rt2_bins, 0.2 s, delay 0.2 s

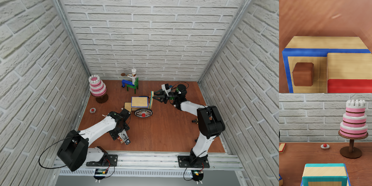R 377 -40 236, 0 100 1, 100 0 0, 31. L 166 195 50, 2 -1 -100, -63 78 -2, 82. Camera -115 67 889, 62 0 -79, 1 -100 1

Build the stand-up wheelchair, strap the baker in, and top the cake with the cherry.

0 128 128 128 128 128 128 255 128 128 124 128 128 128 27
